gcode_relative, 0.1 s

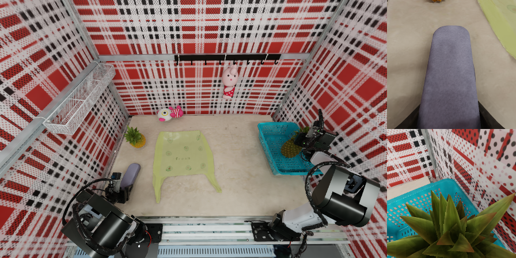R 419 -546 165, 81 -35 -46, -43 -90 -6, 28. L 204 424 21, 75 -15 -65, -15 -99 4, 61. Camera -53 57 795, 64 0 -77, -1 -100 -1

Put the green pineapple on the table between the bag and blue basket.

T1 G91 G1 X-0.5 Y0.2 Z2.4 A0.3 B0.5 C0.0 S0.0
T2 G91 G1 X0.6 Y-1.6 Z4.1 A-0.1 B0.1 C-0.3 S19.8
